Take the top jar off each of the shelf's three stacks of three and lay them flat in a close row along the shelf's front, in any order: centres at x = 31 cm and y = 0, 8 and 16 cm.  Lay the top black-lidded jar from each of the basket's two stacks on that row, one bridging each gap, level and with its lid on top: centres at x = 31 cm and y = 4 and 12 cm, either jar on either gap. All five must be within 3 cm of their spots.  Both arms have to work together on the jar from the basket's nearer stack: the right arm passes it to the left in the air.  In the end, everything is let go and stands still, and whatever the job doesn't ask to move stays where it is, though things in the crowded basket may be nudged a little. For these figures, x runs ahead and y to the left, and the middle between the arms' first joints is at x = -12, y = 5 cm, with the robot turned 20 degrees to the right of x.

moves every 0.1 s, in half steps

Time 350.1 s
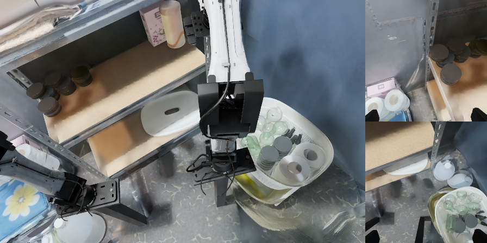C557 R507601386490588546598501519095 L313602347482556581597498523094

L513508481497492497500
L524518463493482496500
L554534425484464492500
L573532393479450495500
L585532386476444496500
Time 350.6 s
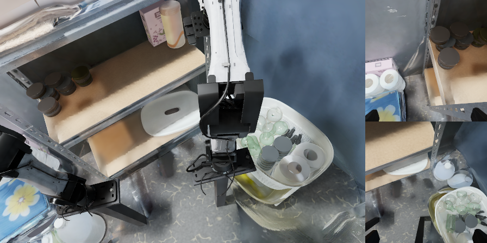C557 R507601386490588546598501519095 L321609339477563574594494535094

L591540395478446496500
L598554424481458493500
L601564444486466490500
L607562476493478494500
L612560500499488498500
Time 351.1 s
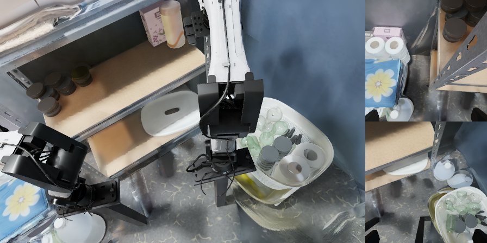C557 R507601386490588546598501519095 L345621324461571559582498558094

L614556531505502503500
L609550551509510506500
L584538557513508507500
L558526554514504508500
L532516554514494508500
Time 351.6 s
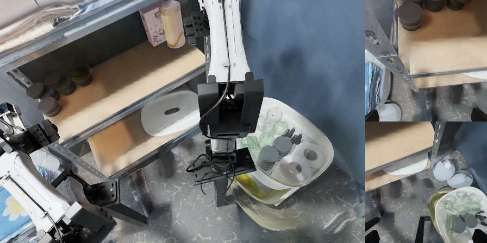C557 R507601386490588546598501519095 L370633335471569567591498542094

L520512557516490510500
L516508572522488512500
L513506586526486513500
L503504610529484514500
L495500631531482514500
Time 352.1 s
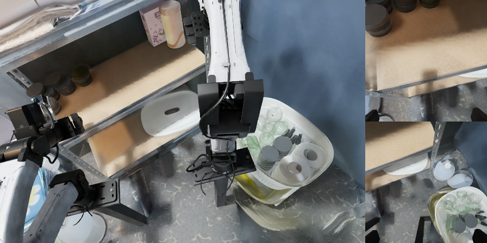C557 R507601386490588546598501519095 L381643350476567570595501532094

L482492648536480513500
L474478658542480513500
L462462672546482512500
L456454679549484511500
L452440694551484511500
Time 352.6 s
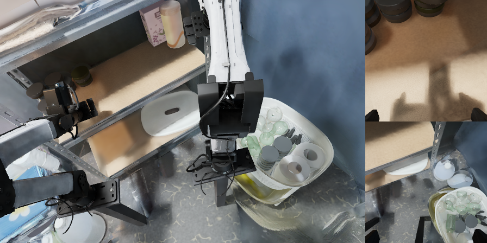C557 R507601386490588546598501519095 L379655376468565569593506537094

L449428708555486512500
L445432705553484512500
L443440690546484512500
L451446649539486510500
L459450611533488508500
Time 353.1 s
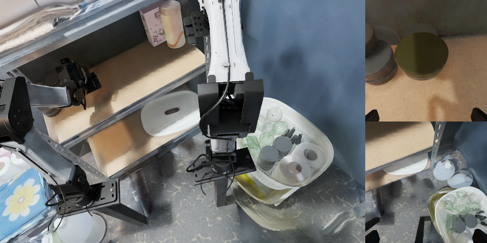C557 R507601386490588546598501519095 L372654408463552577591503542094

L469454562525490506500
L477460533519492507500
L481464518515492506500
L484468514513494505500
L484470514512494503500
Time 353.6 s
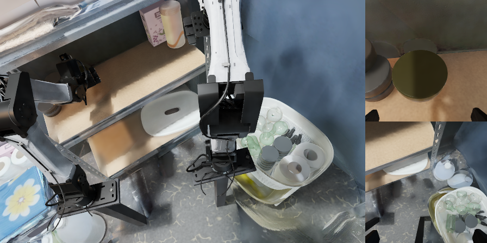C557 R507601386490588546598501519095 L371652415460547579590501544094

L484472512512494503500
L487476511510494502500
L490484508508496502500
L495492505
hold
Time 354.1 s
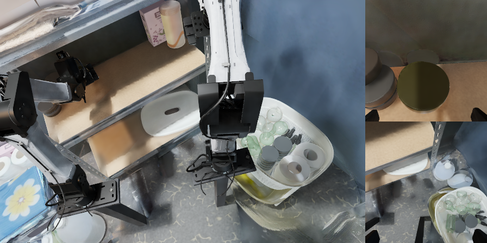C557 R507601386490588546598501519095 L369649416458542580588500547094

hold
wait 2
L496506507
L490508514
L482516528
L476520537
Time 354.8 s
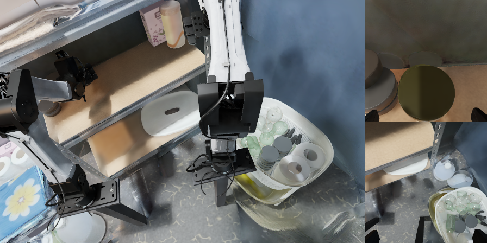C557 R507601386490588546598501519095 L367650418456542580588500548094

L479524540
L484526537
L492524533500506500500
L494522531500506502500
L498516524500506502500
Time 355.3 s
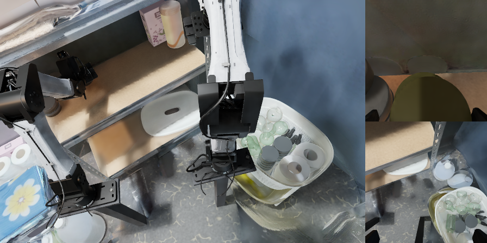C557 R507601386490588546598501519095 L362656426456543579587500549094

L499510518500506502500
L504504509
L505502505
L505502503
L505502503
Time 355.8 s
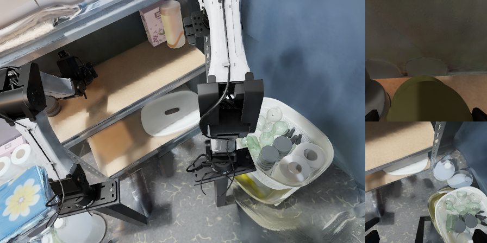C557 R507601386490588546598501519095 L361656427456542579587500549094

L505504503
L506504501
L506504501
L504502501
hold
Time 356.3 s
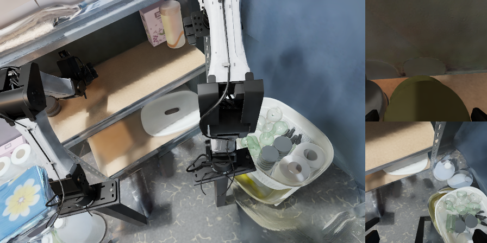C557 R507601386490588546598501519095 L362657428457542580588501547094

hold
hold
hold
L500502500500500500460
L500500500500500500460
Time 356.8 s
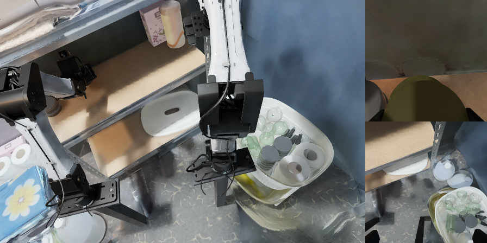C557 R507601386490588546598501519095 L362657428458542580589501546078

L500500500500500500460
L499500498500500500460
L500500498500500500460
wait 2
R513520499500508500500 L500490498
R525540498500516500500 L500478498
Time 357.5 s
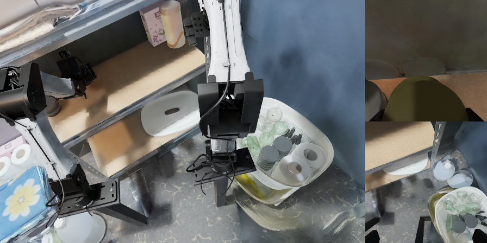C557 R507603386491589545598501519095 L362657428458542580589501546078

R555582496500536500500 L511458490
R577606497502552499500 L522440485500504500490
R595622500506564500500 L559438470500510500490
R601624508509570496500 L590442455502516499490
R608620507514574495500 L624470443500522498490
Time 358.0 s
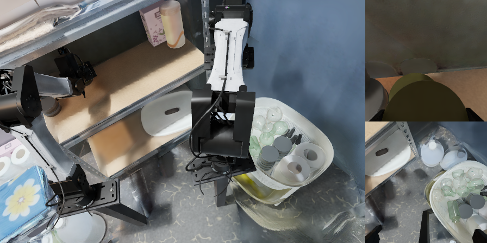C557 R520627381503592539599502490095 L366651424460542581590501544078

R610616506516574494500 L638492438500526500490
R614612498516576494500 L629506438500522500490
R616608493517578492500 L619506440506520500490
R618608485515578491500 L610502444511516499490
R619612479513578491500 L605502445513514497490
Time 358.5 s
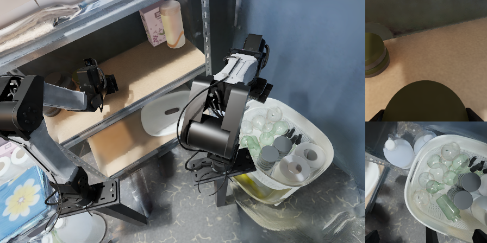C557 R541658374523592531580499441095 L396659410478548585597504523078

R621612469513580491500 L588506455516510496490
R623610464513580489500 L573512465516506496490
R622600459513578489500 L542520482516500496490
R620594461512576487500 L521536491514496495490
R600566474512560485500 L505540495509494496490
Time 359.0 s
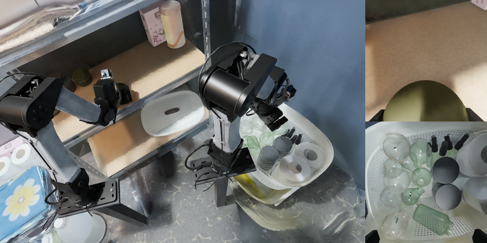C557 R559681363533593515546498411095 L408666404484546588599503516078

R579546483512546485500 L500528498509494496490
R553516495510528486500 L503504503512494495490
R533502500507516489500 L504504499507496496490
R516498500504510493500 L503504495
R511498497501506496500 L504504493
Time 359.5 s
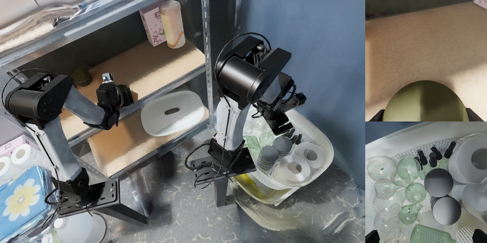C557 R568687361541590513530501404095 L407670405483542589598502518078

R508500494499506498500 L504504491
R504502491499506498500 L504504491
R504502493 L504504491
R501502494 L502504492
R499504496 L501504494
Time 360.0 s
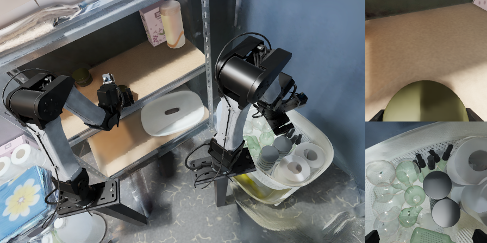C557 R569687361543590512527500404095 L408670404483542589598501519078

R497504495 L499504496
R497502497 L499504498
L499504498
hold
hold
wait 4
